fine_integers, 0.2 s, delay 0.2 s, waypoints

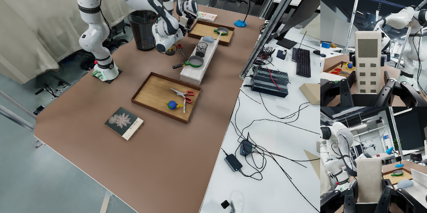R 406 -24 294, -1 100 -1, 97 1 -26, 56. L 394 -26 257, 2 -100 5, -97 0 26, 71. Camera 839 -1129 866, -29 49 -82, 87 49 -1
40579,-2373,29422,-13192,-10268,-9997,5577,39403,-2618,25727,12886,-9716,10508,7074

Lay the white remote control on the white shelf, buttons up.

40621,-2284,29341,-13207,-10243,-9904,1537,39577,-2519,25727,12935,-9718,10541,1746
